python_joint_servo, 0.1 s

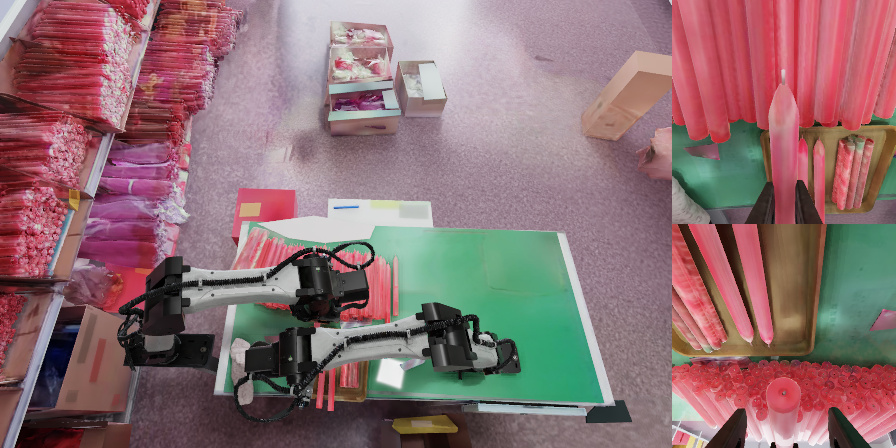R joints 96 125 109 -80 19 -77, 13 20 105, 33 -5 -94, 11 99 -2, 51. L joints -79 115 98 -74 0 -73, 76 12 112, 0 1 -100, -10 -99 -1, 13. Camera -126 -25 967, 46 0 -89, 2 -100 1
right.servo_j([1.671, 2.175, 1.910, -1.397, 0.330, -1.350])
right.gripper.move(0.051)
left.servo_j([-1.372, 2.002, 1.716, -1.291, -0.001, -1.268])
left.gripper.move(0.013)

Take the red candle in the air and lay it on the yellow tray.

right.servo_j([1.671, 2.164, 1.894, -1.380, 0.342, -1.348])
right.gripper.move(0.040)
left.servo_j([-1.374, 2.002, 1.708, -1.294, 0.004, -1.269])
left.gripper.move(0.010)
